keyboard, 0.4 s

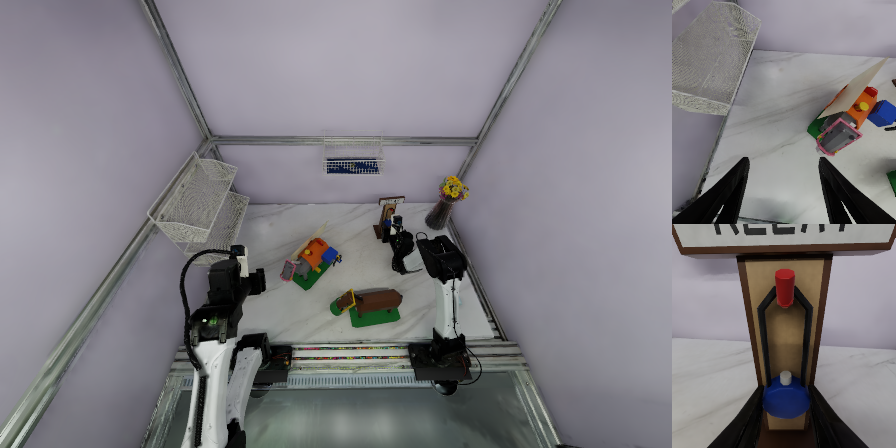R 256 802 663, -15 8 99, 99 1 15, 41. L -267 643 324, -9 64 77, 99 0 12, 71. Camera 892, 1 77 63, 100 -1 0

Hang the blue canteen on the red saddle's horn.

R> r13 s10 x41
